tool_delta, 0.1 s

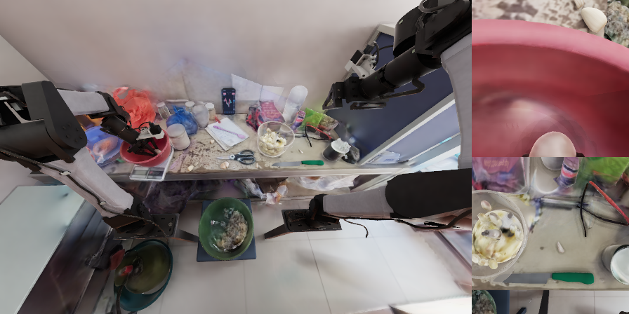R 339 242 377, -2 86 51, 100 1 3, 92. L -347 479 357, 52 85 -8, 16 -19 -97, 28. Camera 555, 2 82 58, 100 -2 0

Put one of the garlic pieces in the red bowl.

R500500500 L500495508502504501494
